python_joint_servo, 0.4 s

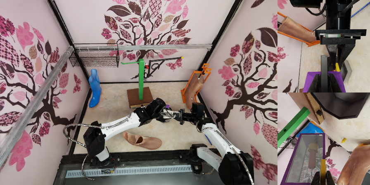R joints 0 56 31 -19 -55 97, 243 -165 187, 40 82 -41, -76 5 -64, 8. L joints -61 93 78 -15 4 50, 226 -131 264, 37 -77 -52, -76 7 -64, 18. Camera -137 84 911, 64 -3 -77, -4 -100 0
right.servo_j([0.003, 0.986, 0.548, -0.330, -0.961, 1.695])
right.gripper.move(0.008)
left.servo_j([-1.061, 1.621, 1.353, -0.270, 0.067, 0.875])
left.gripper.move(0.018)

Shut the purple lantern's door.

right.servo_j([0.045, 0.938, 0.500, -0.239, -0.948, 1.852])
right.gripper.move(0.000)
left.servo_j([-1.059, 1.619, 1.353, -0.274, 0.090, 0.871])
left.gripper.move(0.000)
